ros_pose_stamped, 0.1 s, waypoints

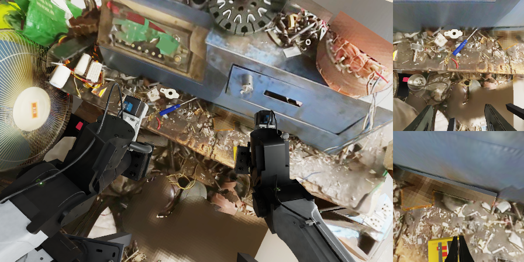R 317 -139 32, 59 10 -80, 11 -99 -4, 4. L 259 118 138, 57 -13 -81, -23 -97 0, 63. Camera 135 -30 708, 28 5 -96, 16 -99 0
right_pose: {position: {x: 0.3169, y: -0.1393, z: 0.0319}, orientation: {x: -0.948, y: -0.045, z: -0.314, w: 0.038}}
right_gripper: {position: 0.0040}
left_pose: {position: {x: 0.2593, y: 0.1175, z: 0.1379}, orientation: {x: 0.946, y: -0.108, z: 0.305, w: 0.036}}
left_gripper: {position: 0.0629}

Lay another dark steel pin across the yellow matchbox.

right_pose: {position: {x: 0.3159, y: -0.1397, z: 0.0248}, orientation: {x: -0.951, y: -0.045, z: -0.304, w: 0.035}}
right_gripper: {position: 0.0009}
left_pose: {position: {x: 0.2599, y: 0.1168, z: 0.1378}, orientation: {x: 0.945, y: -0.104, z: 0.307, w: 0.034}}
left_gripper: {position: 0.0636}
